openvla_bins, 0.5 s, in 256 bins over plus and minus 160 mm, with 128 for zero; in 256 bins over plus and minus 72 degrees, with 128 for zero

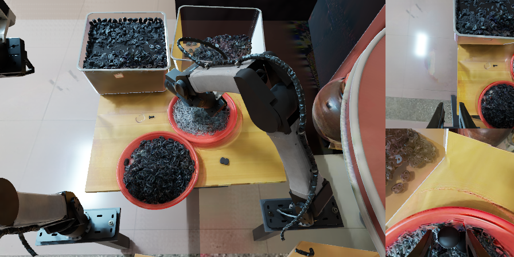R 96 -94 846, 55 -3 84, 56 76 -34, 40. L -364 -129 535, -2 3 100, 100 -8 2, 20. Camera 714, 0 -50 -87

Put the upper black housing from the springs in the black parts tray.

129 128 127 128 129 128 50 128 128 128 128 128 128 56
